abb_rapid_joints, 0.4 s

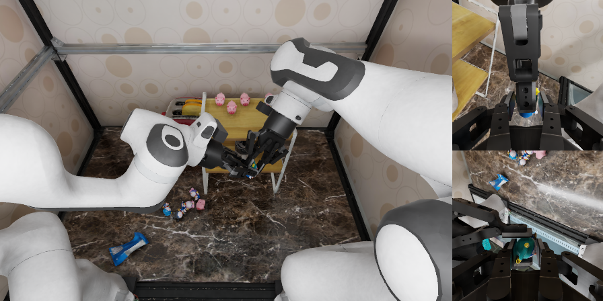R joints 8 -26 -2 -142 32 87 -57, 271 -139 344, -48 49 -73, 4 -82 -58, 26. L joints -55 -26 -2 -153 -87 156 35, 265 -124 341, 7 -82 -57, -89 -31 33, 33. Camera -137 -69 892, 64 1 -77, 2 -100 0
T_ROB_R: MoveAbsJ [8.2,-25.8,-1.9,-141.7,32.1,86.7,-56.8], vmax, fine, tool0;
T_ROB_R: g_MoveTo 26.2;
T_ROB_L: MoveAbsJ [-54.6,-26.1,-1.7,-152.9,-87.1,156.3,34.7], vmax, fine, tool0;
T_ROB_L: g_MoveTo 32.6;

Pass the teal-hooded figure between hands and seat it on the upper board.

T_ROB_R: MoveAbsJ [8.2,-25.9,-1.9,-141.7,31.8,86.8,-57.0], vmax, fine, tool0;
T_ROB_R: g_MoveTo 0.8;
T_ROB_L: MoveAbsJ [-53.0,-31.7,-1.0,-156.0,-80.2,154.5,28.3], vmax, fine, tool0;
T_ROB_L: g_MoveTo 39.8;
